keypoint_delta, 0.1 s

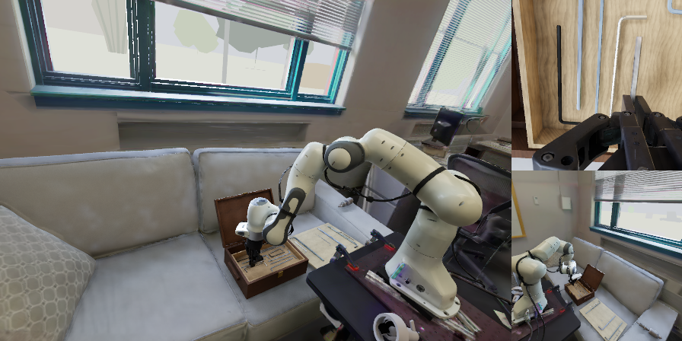R 124 892 852, 7 100 -3, 51 -6 -86, 5. Camera 991, 7 43 90, 99 -16 0

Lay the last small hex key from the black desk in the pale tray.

R503519496504499495498499503
